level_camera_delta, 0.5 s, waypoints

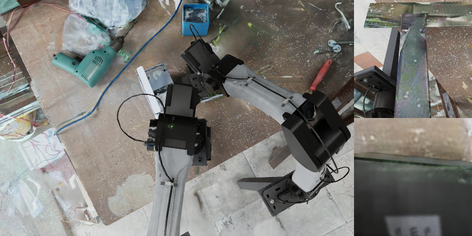R 84 958 287, -7 97 23, 93 -1 36, 91. L 68 802 78, 40 91 -4, 2 3 100, 27. Camera 986, 0 98 18, 100 0 0

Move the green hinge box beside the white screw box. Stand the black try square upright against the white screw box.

R496499498499499501501 L501494504503499498473
